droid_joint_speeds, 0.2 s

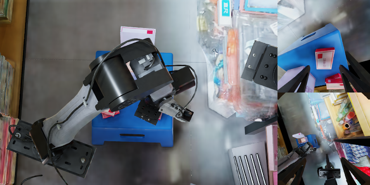R joints 15 78 100 -85 7 14, 277 -175 783, 46 0 -89, -1 -100 0, 92. L joints -43 132 53 -11 0 52, 226 33 318, 1 1 -100, -100 9 -1, 77. Camera -9 0 1459, 22 7 -97, 34 -94 1

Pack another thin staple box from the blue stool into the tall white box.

[0.00, 0.00, 0.00, 0.00, 0.00, 0.00, 0.00, 0.00, 0.19, 0.00, 0.23, -0.04, 0.00, 0.15]
